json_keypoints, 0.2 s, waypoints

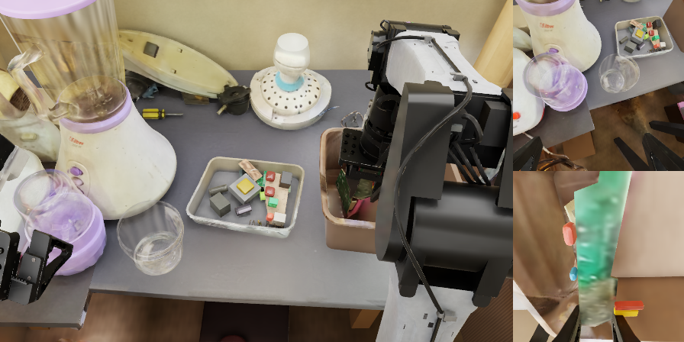R 342 -189 104, -7 8 -99, -23 -97 -6, 29. L 208 227 215, 60 -24 -76, -36 -93 2, 94. Camera -57 -20 665, 62 -2 -78, -3 -100 0
{"right": {"points": [350.8, -198.6, 223.3, 348.1, -165.1, 105.5, 336.8, -212.7, 102.5]}, "left": {"points": [136.7, 255.9, 306.9, 188.0, 173.5, 216.3, 228.4, 279.9, 213.9]}}

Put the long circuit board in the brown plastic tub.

{"right": {"points": [347.4, -232.2, 168.3, 342.2, -207.1, 48.9, 332.3, -251.3, 48.6]}, "left": {"points": [136.4, 256.4, 307.1, 188.0, 173.8, 216.5, 228.7, 280.9, 214.5]}}
